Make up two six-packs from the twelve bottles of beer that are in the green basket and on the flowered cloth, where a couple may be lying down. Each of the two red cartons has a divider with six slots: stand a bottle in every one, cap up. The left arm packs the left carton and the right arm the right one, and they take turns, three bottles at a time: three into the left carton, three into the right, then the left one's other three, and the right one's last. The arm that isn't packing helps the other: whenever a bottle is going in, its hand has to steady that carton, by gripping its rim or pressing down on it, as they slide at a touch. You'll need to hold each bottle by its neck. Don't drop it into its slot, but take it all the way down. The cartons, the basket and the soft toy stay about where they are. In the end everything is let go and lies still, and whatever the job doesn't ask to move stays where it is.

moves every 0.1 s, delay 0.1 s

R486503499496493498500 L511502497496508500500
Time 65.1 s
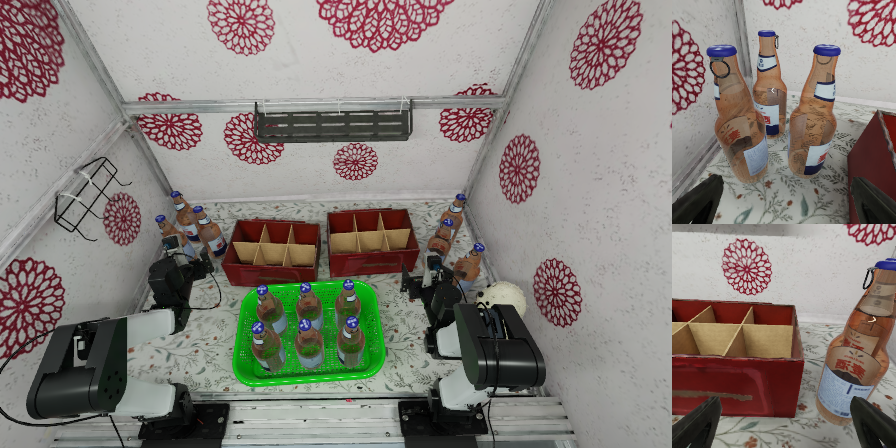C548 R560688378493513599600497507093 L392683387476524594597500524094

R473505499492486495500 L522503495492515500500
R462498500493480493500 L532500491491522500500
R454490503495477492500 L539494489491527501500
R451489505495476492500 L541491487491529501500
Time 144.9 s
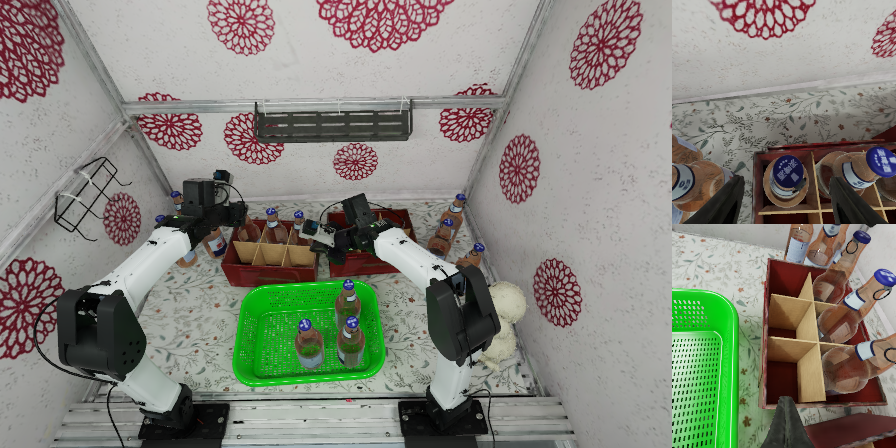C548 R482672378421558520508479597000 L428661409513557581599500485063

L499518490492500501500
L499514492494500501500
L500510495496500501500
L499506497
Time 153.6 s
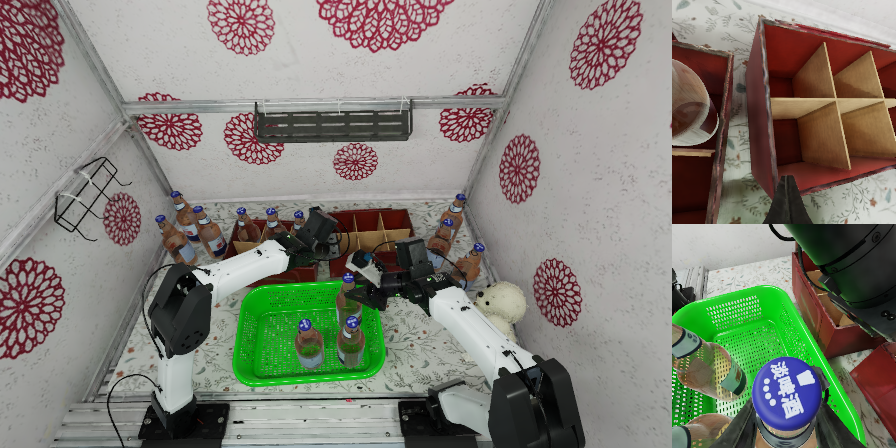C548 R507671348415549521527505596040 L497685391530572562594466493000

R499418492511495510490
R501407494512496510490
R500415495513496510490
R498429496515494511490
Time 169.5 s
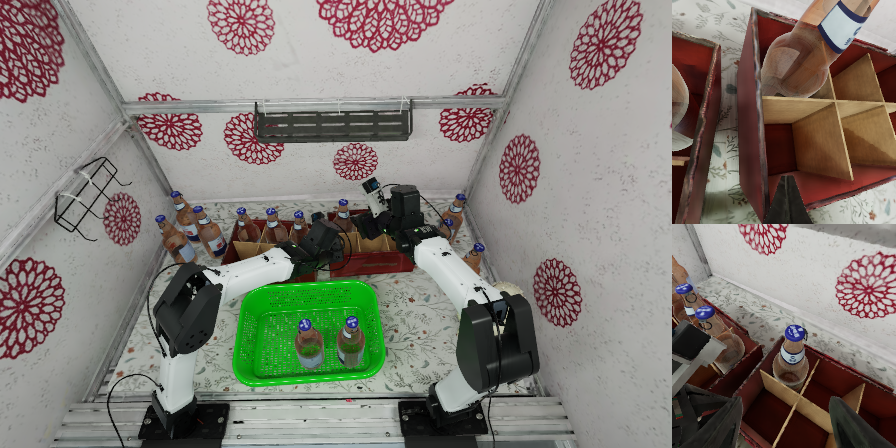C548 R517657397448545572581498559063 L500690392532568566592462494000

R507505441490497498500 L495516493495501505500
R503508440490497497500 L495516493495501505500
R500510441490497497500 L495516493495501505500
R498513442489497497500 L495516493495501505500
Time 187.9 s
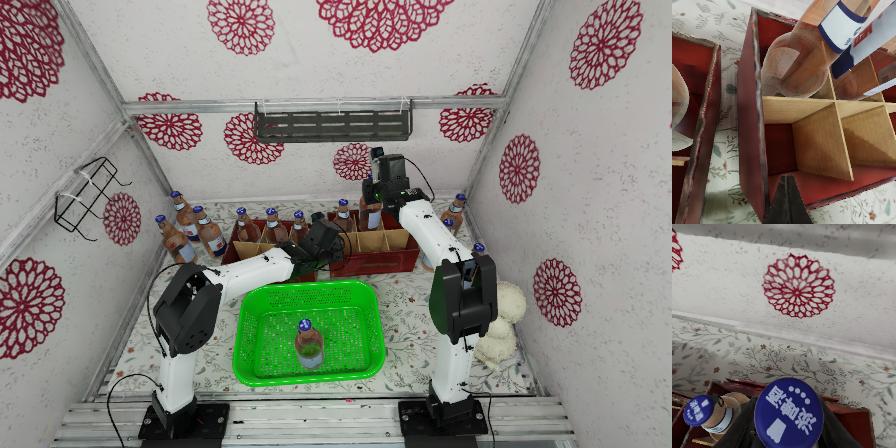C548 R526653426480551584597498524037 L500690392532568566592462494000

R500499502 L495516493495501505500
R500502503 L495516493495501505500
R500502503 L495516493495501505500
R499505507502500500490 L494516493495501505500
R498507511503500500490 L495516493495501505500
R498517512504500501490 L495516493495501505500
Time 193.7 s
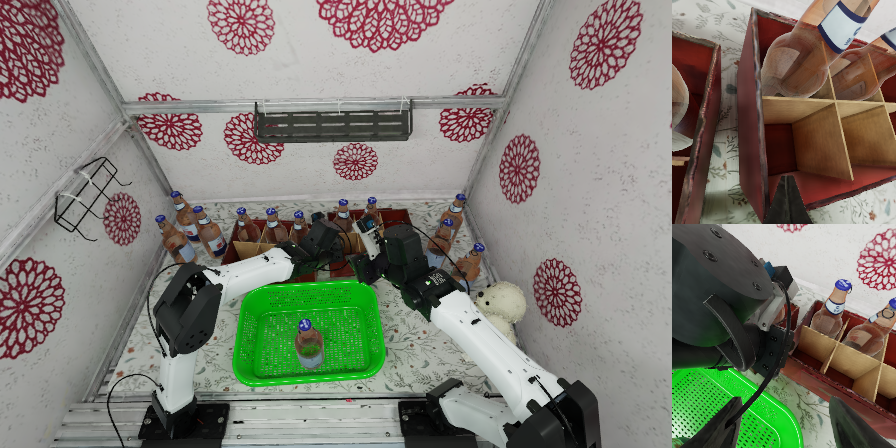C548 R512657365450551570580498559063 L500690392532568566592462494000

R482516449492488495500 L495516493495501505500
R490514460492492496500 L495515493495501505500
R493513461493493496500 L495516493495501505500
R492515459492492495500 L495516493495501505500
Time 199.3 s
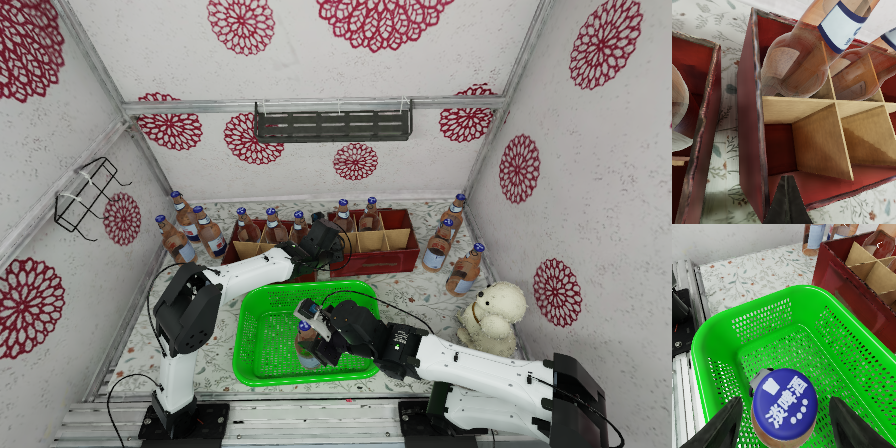C548 R482677323426556536543499590060 L500690392532568566592462494000

R497501502500500500492 L495516493495501505500
R498500501 L495516493495501505500
L494516493495501505500
R499502501 L495516493495501505500
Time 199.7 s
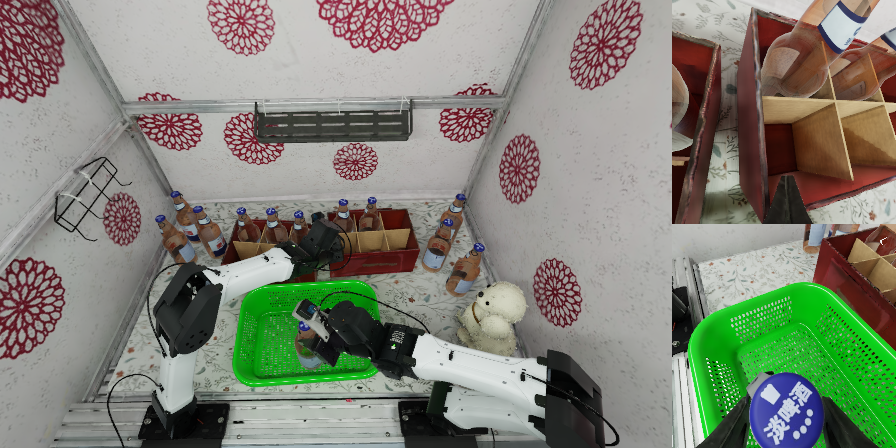C548 R481678323426556536543499590050 L500690392532568566592462494000

R499502501500500500460 L495516493495501505500
R499501501500500500460 L495516493495501505500
R500501501500501500460 L495516493495501505500
R500501501500501500461 L494516493495501505500
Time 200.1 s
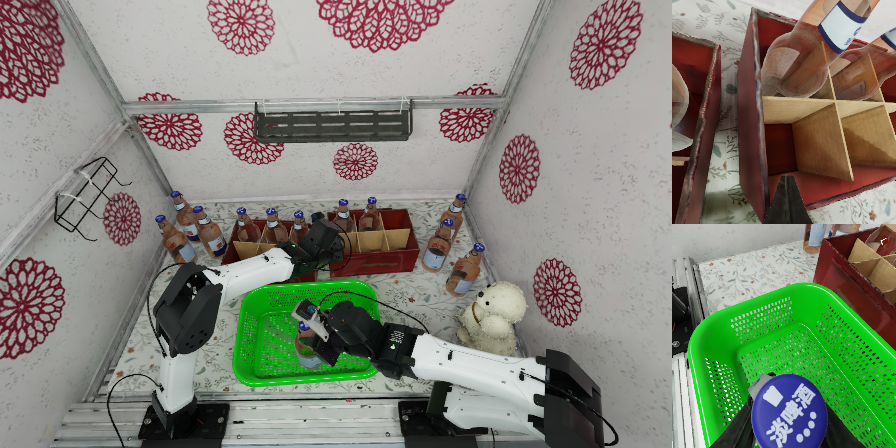C548 R481678323425556536542499591040 L500690392532568566592462494000

R500501501500501500461 L495516493495501505500
L495516493495501505500
R494482503503500506490 L495516493495501505500
R489464506506500513490 L495516493495501505500
R485450507508500517490 L495515493495501505500
R482435508511500522490 L495516493495501505500
R489427507508500517490 L495515493495501505500
R489427507508500517490 L495516493495501505500
R489428506508500517490 L495516493495501505500
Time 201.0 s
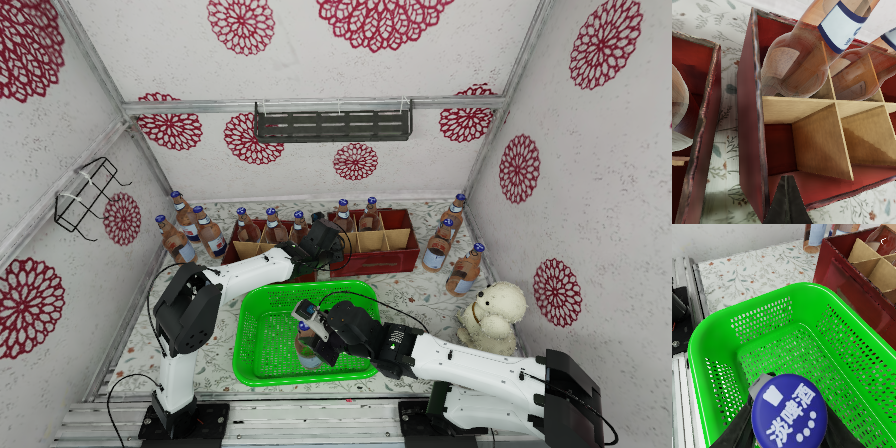C548 R481678323426558535543499590040 L500690392532568566592462494000

R485429506510500520490 L495515493495501505500
R484429506510499521490 L495516493495501505500
R484428507511500521490 L495516493495501505500
R484428508511500521490 L495516493495501505500
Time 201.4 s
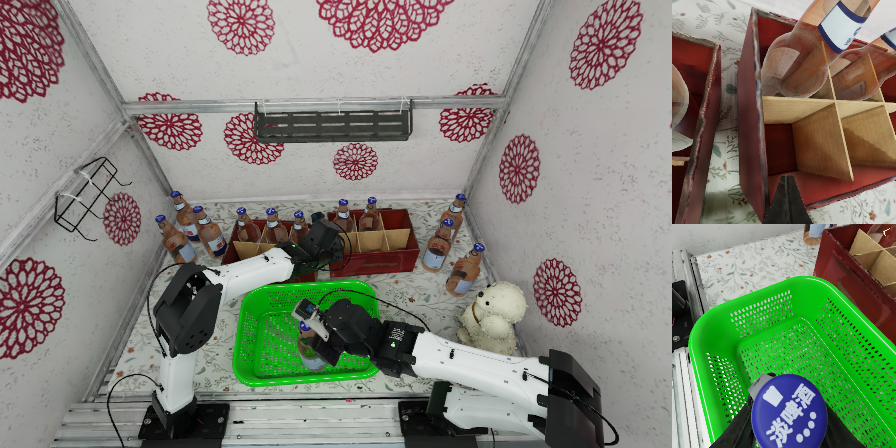C548 R482678323428560535543499590040 L500690392532568566592462494000

R483430507511499522490 L494516493495501505500
R489425506508500517490 L495516493495501505500
R497419508506501513490 L495516493495501505500
R505418510504503508490 L495515493495501505500
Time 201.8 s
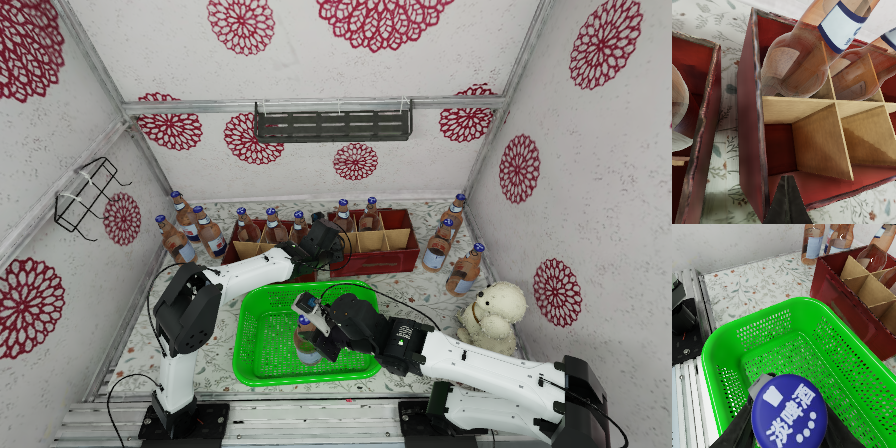C548 R481666323424554537543499590040 L500690392532568566592462494000

R515431515503506505490 L495516493495501505500
R522447517501508501490 L495516493495501505500
R530461522499511498490 L495516493495501505500
R535467526498513496490 L495516493495501505500
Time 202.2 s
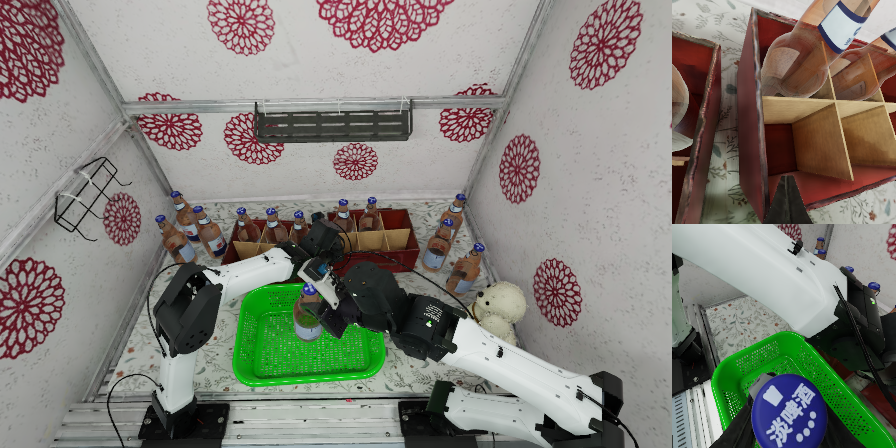C548 R487642328424548544550499586040 L500690392532568566592462494000

R523479520499509497490 L495515493495501505500
R508489511500504499490 L495516493495501505500
R495499505 L495515493495501505500
R490502502500497500490 L495516493495501505500
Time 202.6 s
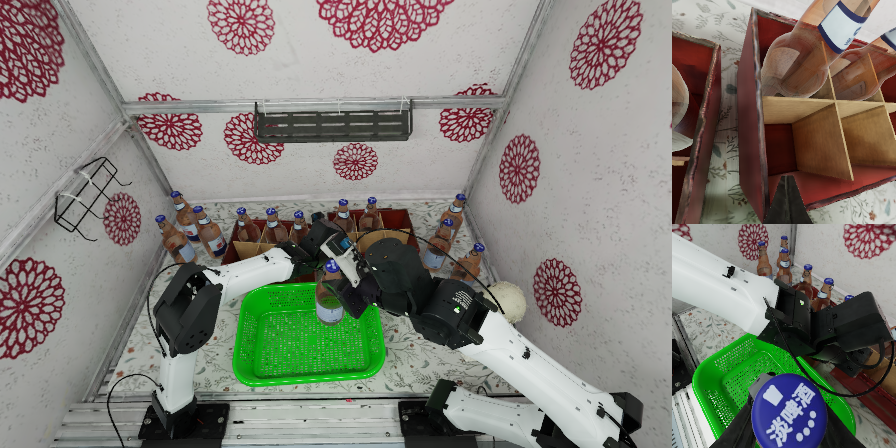C548 R497635334433552553561498579040 L500690392532568566592462494000

R489498503501497502490 L495515493495501505500
R487495505502497503490 L495516493495501505500
R488493505503498504490 L495516493495501505500
R490491505503498504490 L495516493495501505500
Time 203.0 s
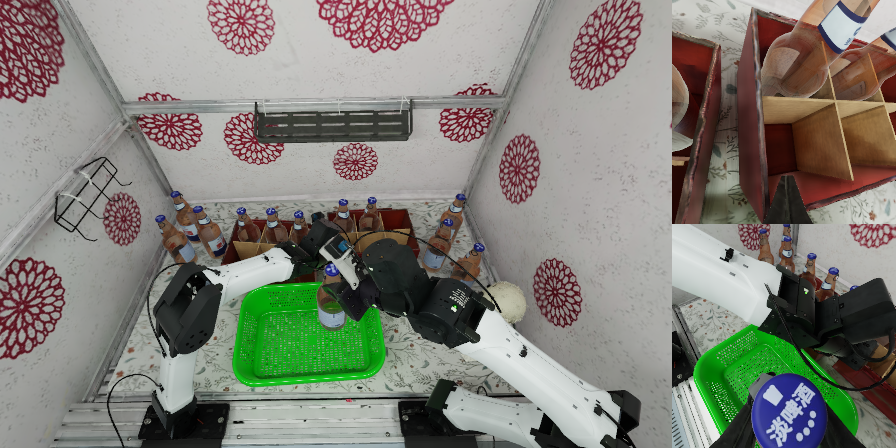C548 R497638333434555551560499580040 L500690392532568566592462494000

R492489504504499505490 L495516493495501505500
R494489503504499504490 L495515493495501505500
R496491503503500503490 L495516493495501505500
R497494502502500502490 L495516493495501505500
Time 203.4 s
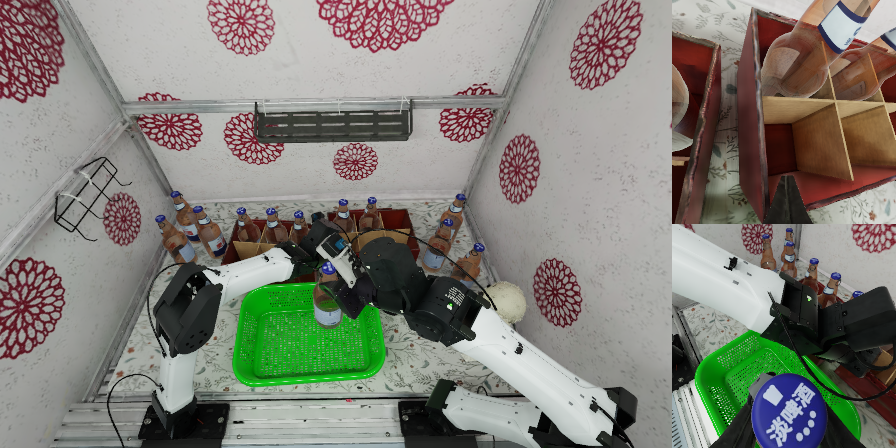C548 R495637334432553551559499580040 L500690392532568566592462494000

R497495502 L495516493495501505500
R498494502 L495516493495501505500
R498494502 L495516493495501505500
R498494501502500502490 L495516493495501505500
R498494501502500502490 L495515493495501505500
R498494501502500502490 L495516493495501505500
R498494502502500503490 L494516493495501505500
R499494502502500503490 L495516493495501505500
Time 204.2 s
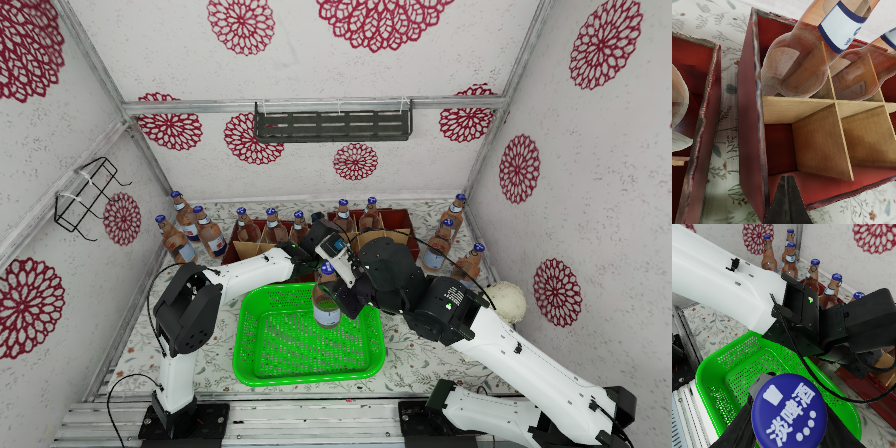C548 R495637334432553550559499581040 L500690392532568566592462494000

R498494502 L495516493495501505500
R499495502 L494516493495501505500
R499495502 L494516493495501505500
R499495502 L495516493495501505500
R511494509500503500490 L495516493495501505500
R522492516499506499490 L495516493495501505500
R531488523499509499490 L495516493495501505500
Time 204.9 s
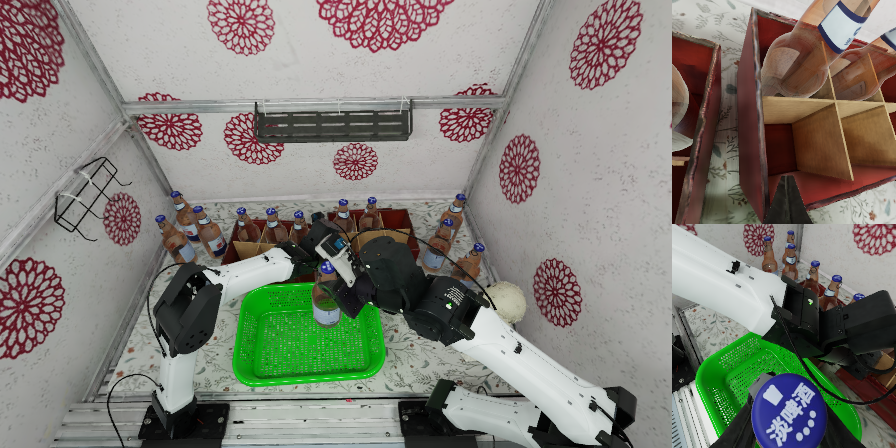C548 R495636335432553551559500580040 L500690392532568566592462494000

R536486527500511498490 L495516493495501505500
R533489524499510498490 L495516493495501505500
R528492523498509498490 L495516493495501505500
R524495524497508498490 L495516493495501505500
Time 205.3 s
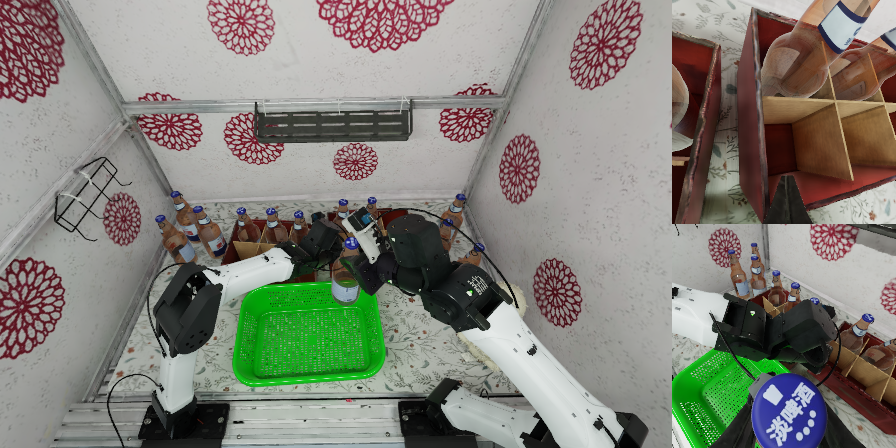C548 R507629345440550563571498570040 L500690392532568566592462494000

R523496527496508498490 L495516493495501505500
R516500519496505498490 L495516493495501505500
R515501521497505499490 L495516493495501505500
R515501524496505499490 L495516493495501505500
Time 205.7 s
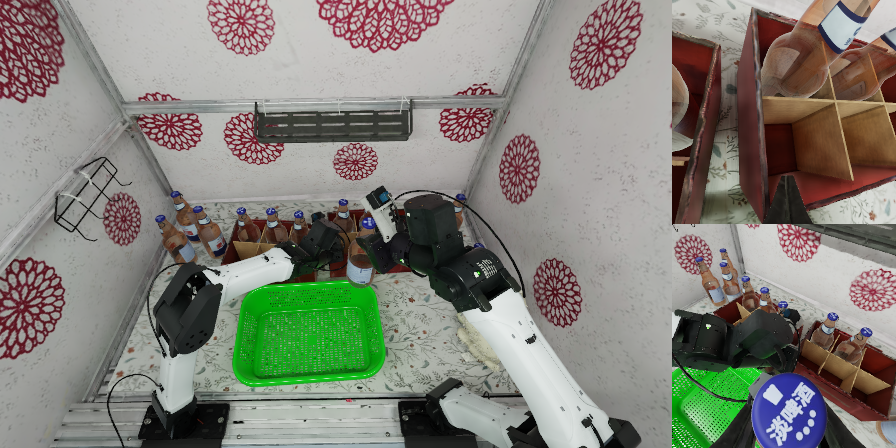C548 R516626354448550569579497561040 L500690392532568566592462494000

R517501531496506500490 L495516493495501505500
R518501538497508499490 L495516493495501505500
R517501540498507499490 L495515493495501505500
R513500539498506500490 L494516493495501505500
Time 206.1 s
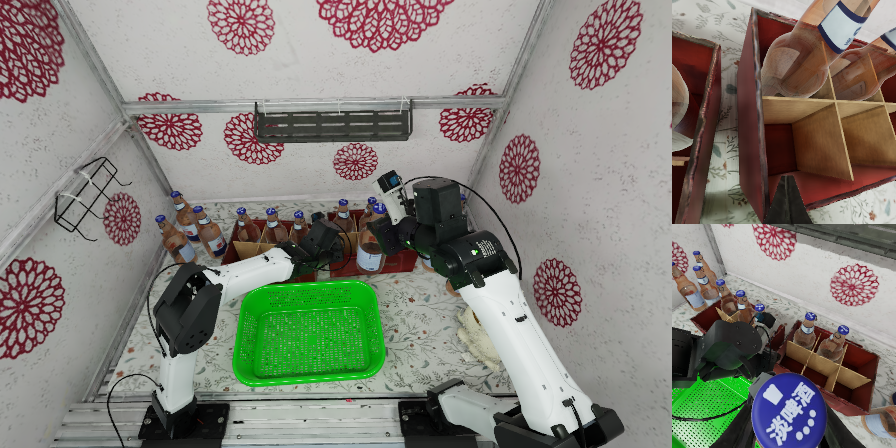C548 R522625364456552573585498553040 L500690392532568566592462494000

R513499540499506501490 L495516493495501505500
R513499540500505501490 L495516493495501505500
R513499540501505502490 L495516493495501505500
R514499542501505502490 L495516493495501505500
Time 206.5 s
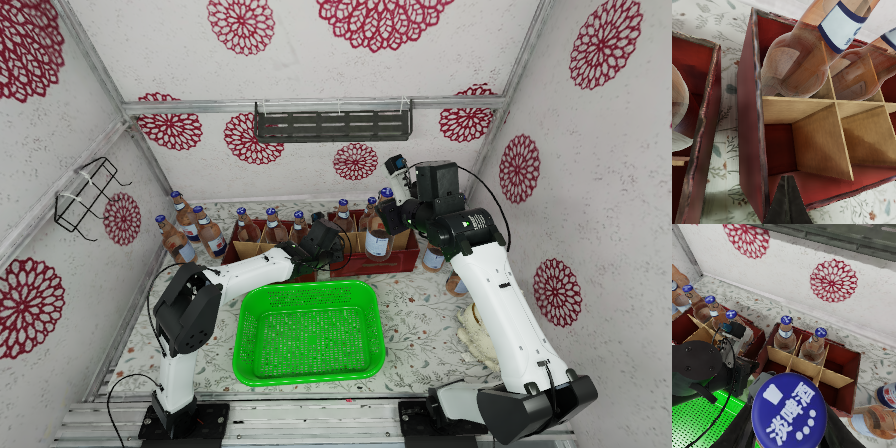C548 R528626377463555575589498545040 L500690392532568566592462494000

R514499543501505502490 L495516493495501505500
R514498542501505501490 L495516493495501505500
R515499541502505501490 L494516493495501505500
R517501540502505501490 L494516493495501505500
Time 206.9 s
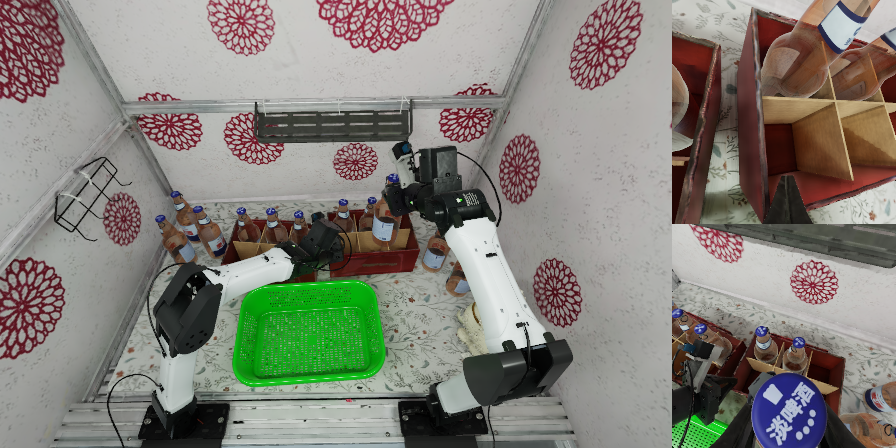C548 R533627390469556577592498538040 L500690392532568566592462494000

R519502539501506501490 L495516493495501505500
R521504540501506501490 L495516493495501505500
R520505541501506500490 L495516493495501505500
R520507539501506500490 L495516493495501505500
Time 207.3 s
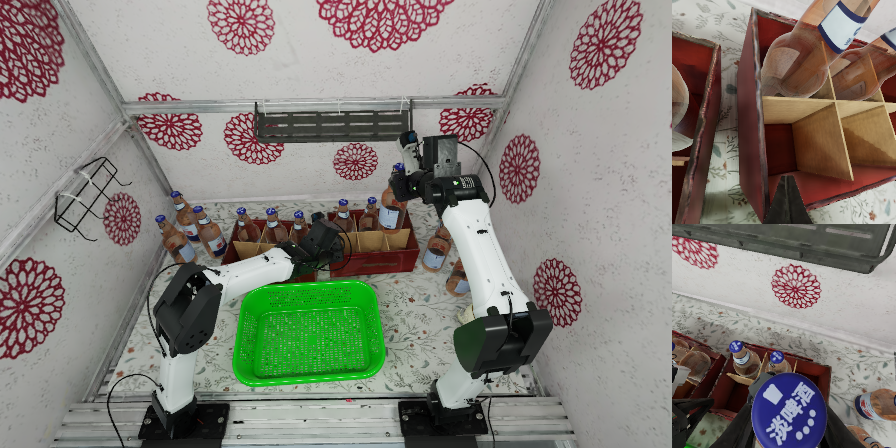C548 R540629403474556579595498532040 L500690392532568566592462494000

R518508540500506500490 L494516493495501505500
R517508541500506500490 L495516493495501505500
R516508539500506500490 L495515493495501505500
R512506525500505500490 L495516493495501505500
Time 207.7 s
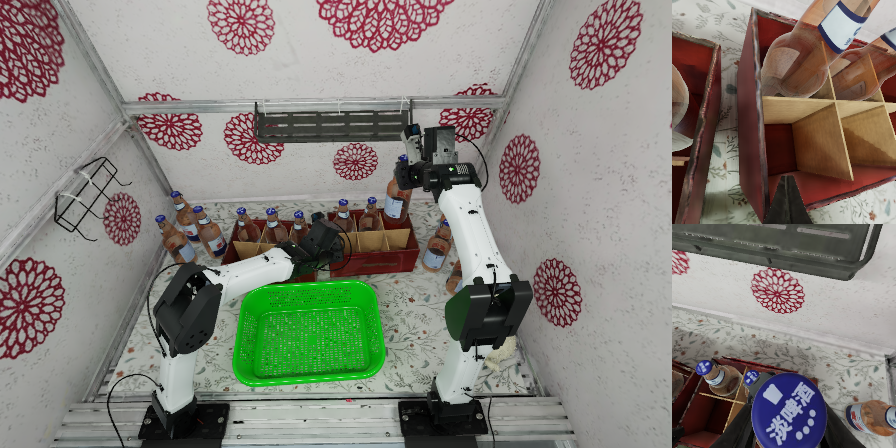C548 R545633416480556580597498526040 L500690392532568566592462494000

R510508519499504501490 L495516493495501505500
R508507515500504501490 L495516493495501505500
R507505516500503501490 L495516493495501505500
R508506515500503501490 L495516493495501505500
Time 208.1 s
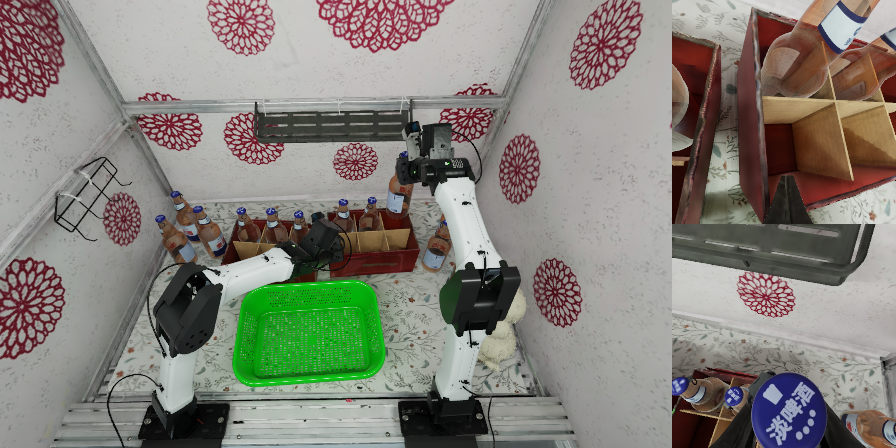C548 R547636423483557580597496523040 L500690392532568566592462494000

R507504512500503502490 L495516493495501505500
R506505507500503502490 L495516493495501505500
R505505504502502502490 L494516493495501505500
R503503503502502502490 L495516493495501505500
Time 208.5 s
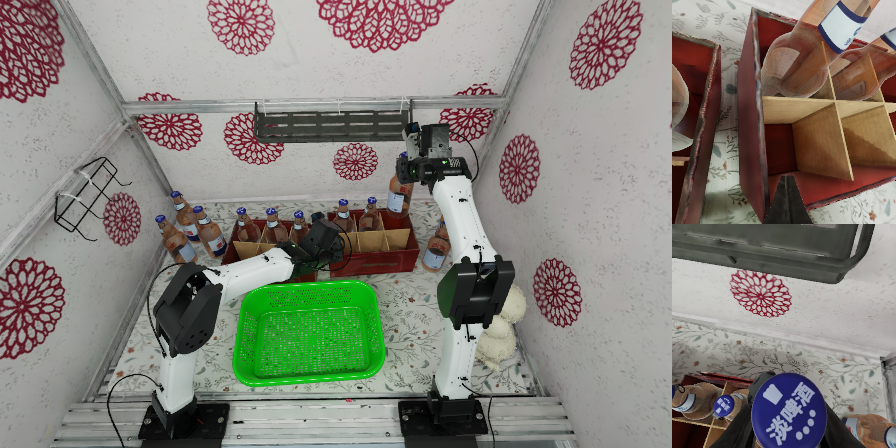C548 R548639426484558580598496522040 L500690392532568566592462494000

R503507501 L495516493495501505500
R503507497499502502490 L495516493495501505500
R503508495 L495516493495501505500
R503504494 L495516493495501505500
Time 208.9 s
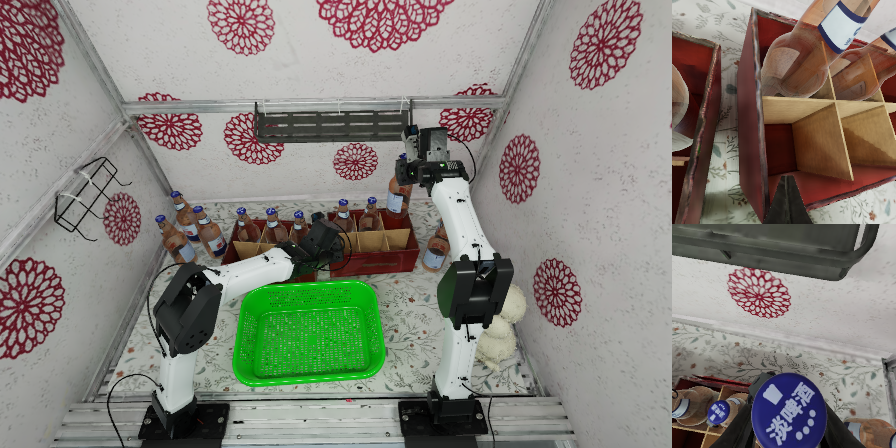C548 R548641428484557581598497521040 L500690392532568566592462494000

R503501494 L494516493495501505500
R503495493 L495516493495501505500
R503491494 L495515493495501505500
R503490494 L494516493495501505500
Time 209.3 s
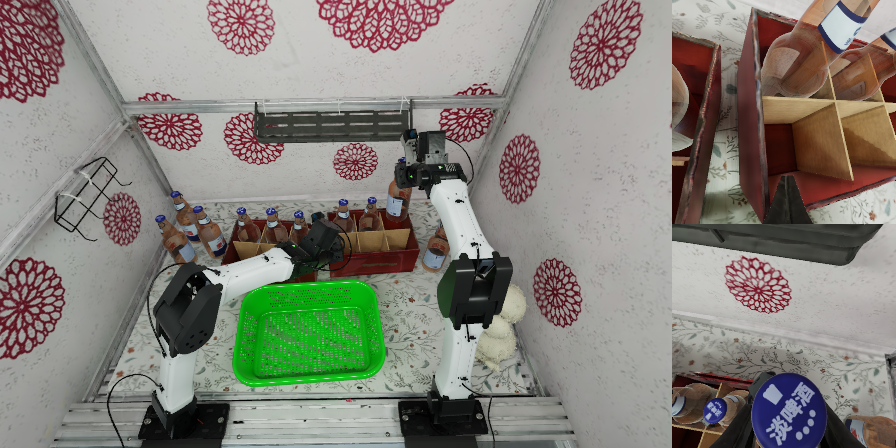C548 R548644428484559580598497521040 L500690392532568566592462494000

R503490493 L495516493495501505500
R502489494 L495515493495501505500
R501489495 L495516493495501505500
R500491498 L495516493495501505500
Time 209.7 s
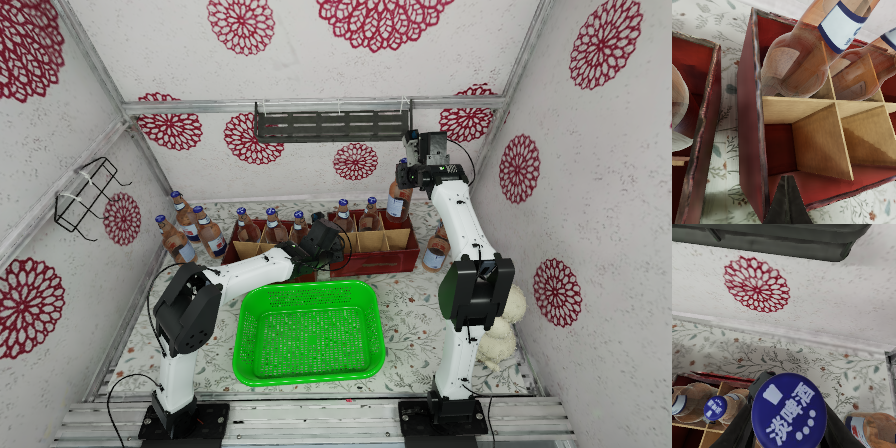C548 R549644427485558580598498520040 L500690392532568566592462494000

R500496499 L495516493495501505500
R500502501 L495516493495501505500
R500505502 L495516493495501505500
R500505502 L495516493495501505500
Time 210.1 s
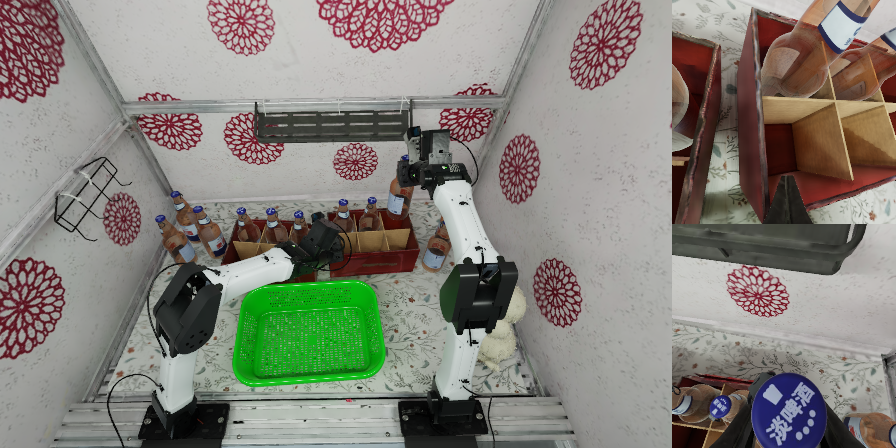C548 R549641426485557581598498520040 L500690392532568566592462494000

R499504502 L495515493495501505500
R500503502 L494516493495501505500
R500503502 L494516493495501505500
R500504504 L495516493495501505500
R500506505501499500490 L495516493495501505500
R500508506 L495515493495501505500
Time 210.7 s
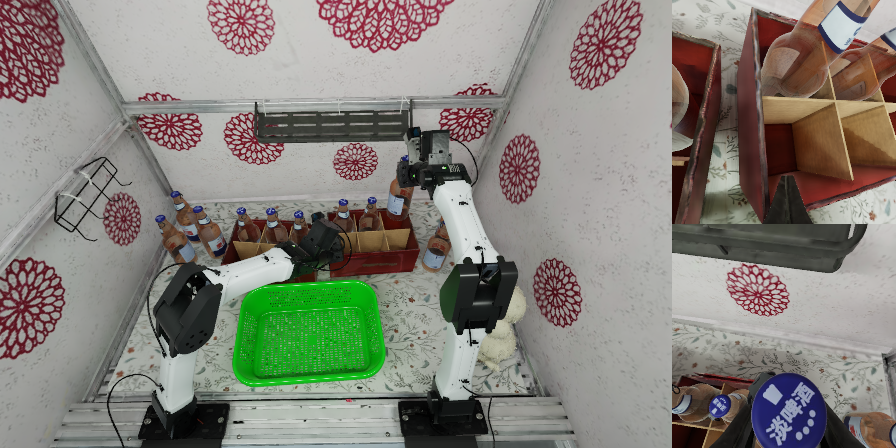C548 R549641426485557581598498520040 L500690392532568566592462494000

R500511506 L495516493495501505500
R500510504 L495515493495501505500
R499509504 L495515493495501505500
R498508503 L494516493495501505500
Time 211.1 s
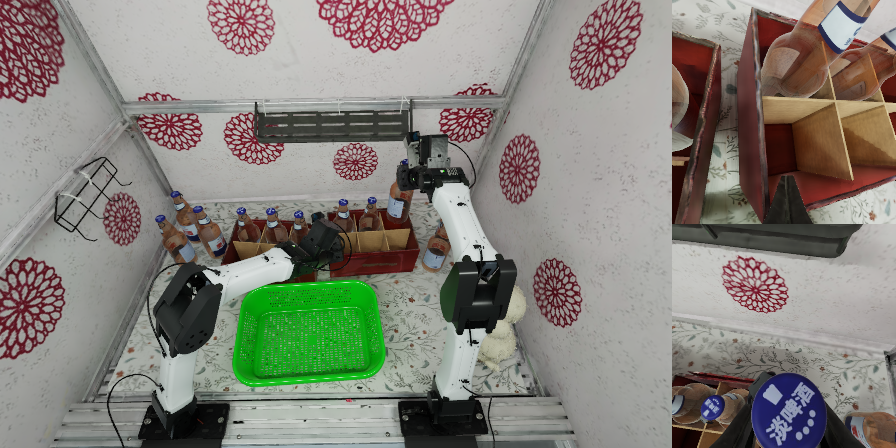C548 R550646427485558580598498519040 L500690392532568566592462494000

R498506503503499500490 L495516493495501505500
R498504502504499500490 L494516493495501505500
R498500501504499500490 L495516493495501505500
R498495500504499500490 L495516493495501505500
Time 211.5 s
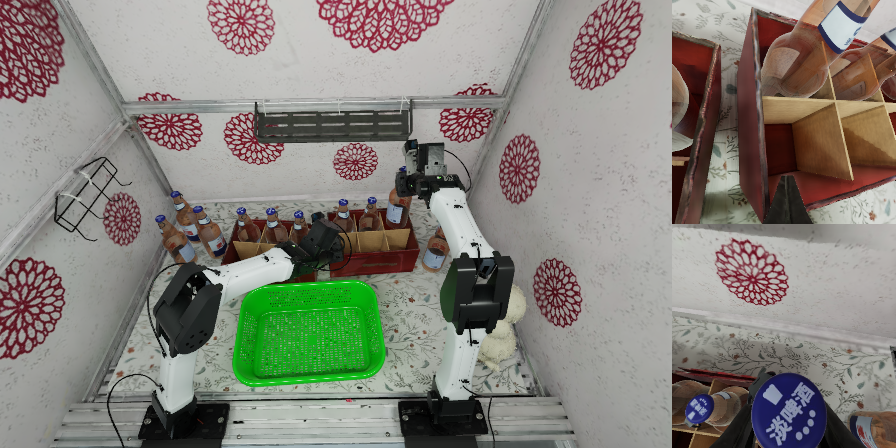C548 R550653428485559579598499519040 L500690392532568566592462494000

R498490499505499500490 L494516493495501505500
R498489499505499500490 L495516493495501505500
R498491498504499500490 L495516493495501505500
R498492497503499500490 L495516493495501505500
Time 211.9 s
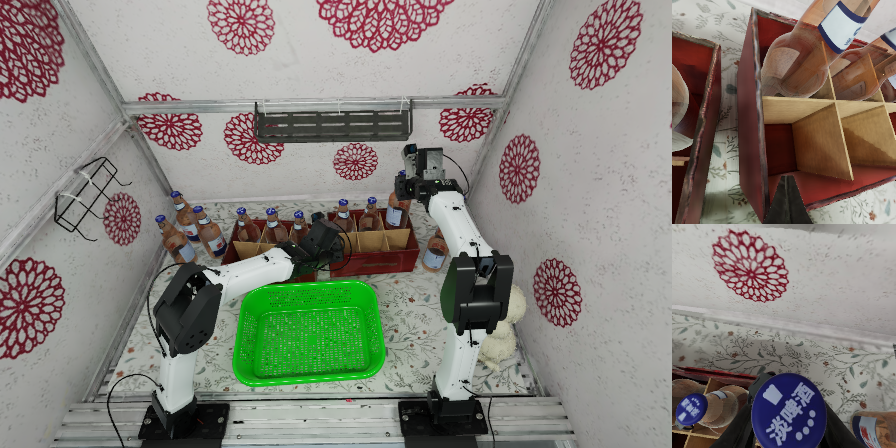C548 R550656428485559579598499519040 L500690392532568566592462494000

R498491497503499500490 L495516493495501505500
R498489497503499500490 L495515493495501505500
R498487498503499500490 L494516493495501505500
R498486498503499500490 L495516493495501505500
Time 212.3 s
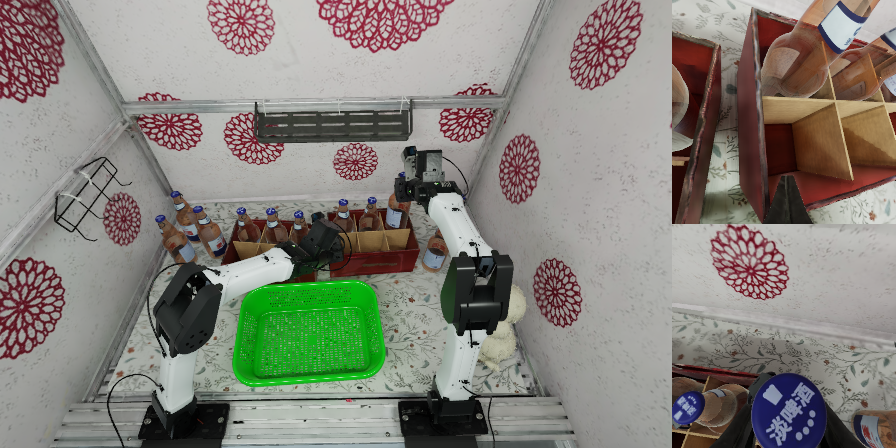C548 R550657427485560579598499519040 L500690392532568566592462494000

R498486498503499500490 L495515493495501505500
R498486498503499500490 L495516493495501505500
R498486498503499500490 L494516493495501505500
R498489499503499500490 L495516493495501505500
R498493500 L495516493495501505500
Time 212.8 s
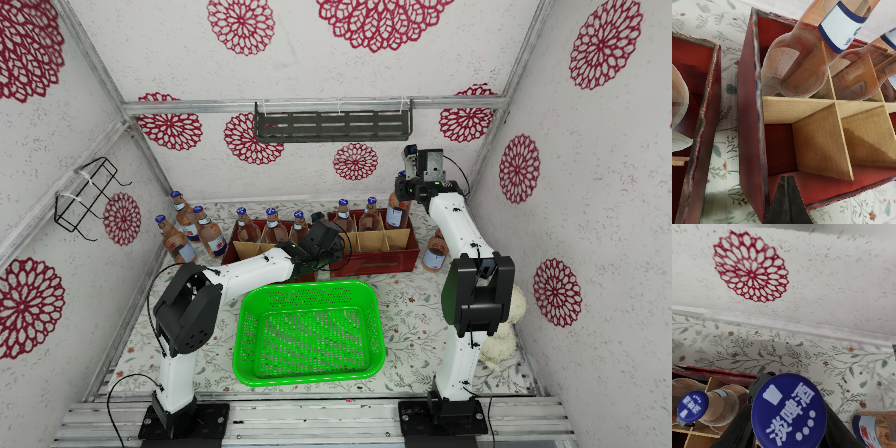C548 R550655427485558580598499519040 L500690392532568566592462494000

R498498501 L495516493495501505500
R498501502 L495516493495501505500
R498501502 L494516493495501505500
R498501502 L494516493495501505500
R498504506502499500490 L495516493495501505500
R497506509503500500490 L495516493495501505500
R498516511504500500490 L495516493495501505500
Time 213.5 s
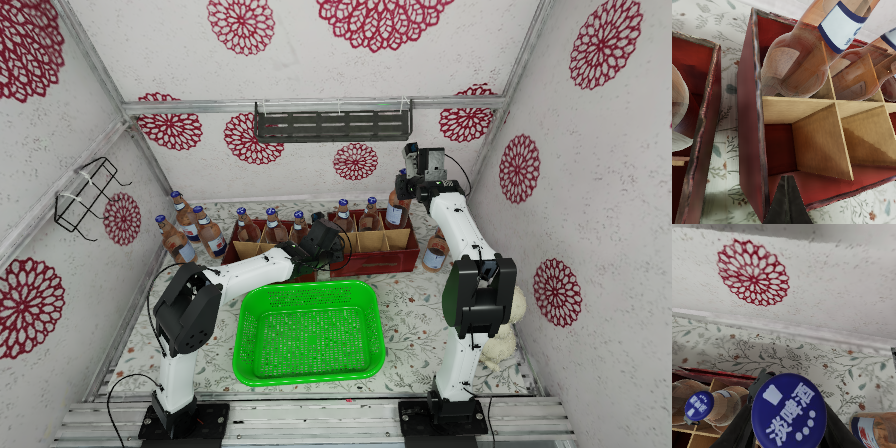C548 R550653427485557581598498520040 L500690392532568566592462494000

R498529511504500499490 L495515493495501505500
R500542508 L495516493495501505500
R501545506 L494516493495501505500
R501543505501501499490 L495516493495501505500
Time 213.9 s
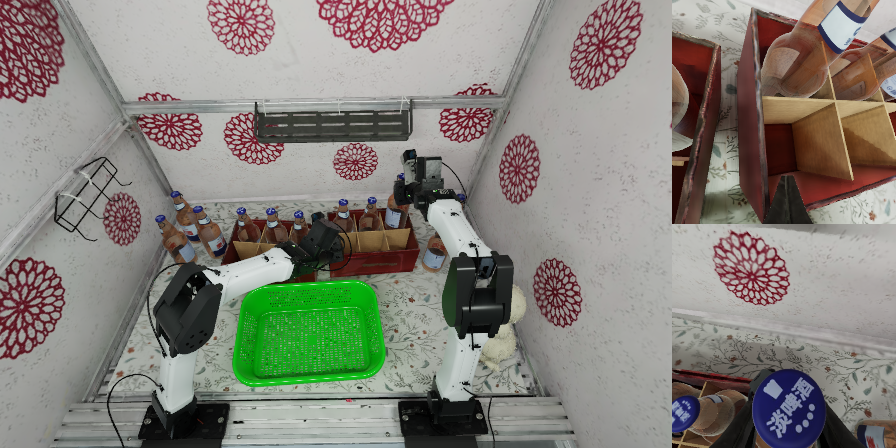C548 R550661428484555582598498520040 L500689392532568566592462494000

R500541505 L494516493495501505500
R500536505501501499490 L495516493495501505500
R500534505 L494516493495501505500
R500531504499501499490 L495516493495501505500
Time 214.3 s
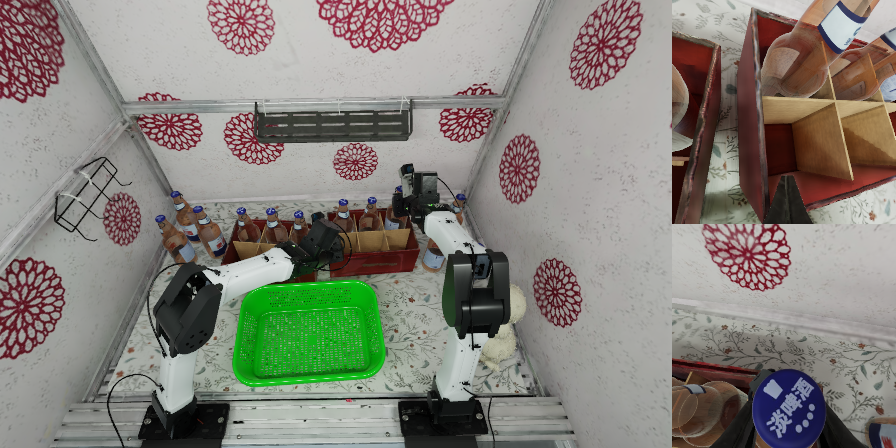C548 R550671427484555582598498520040 L500690392532568566592462494000

R500531504 L495516493495501505500
R500533503497501499490 L494516493495501505500
R500536502495501499490 L494516493495501505500
R501549496490501499490 L495515493495501505500
